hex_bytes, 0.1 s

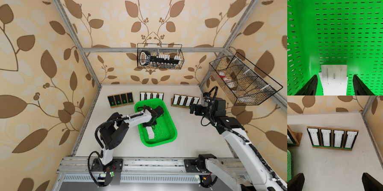R 370 564 362, 7 63 78, 100 -1 -9, 94. L 33 755 321, -6 98 20, 97 1 23, 58. Camera 792, -1 77 63, 100 1 0

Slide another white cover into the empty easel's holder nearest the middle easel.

80080080080080080000080380B8027E880980464B
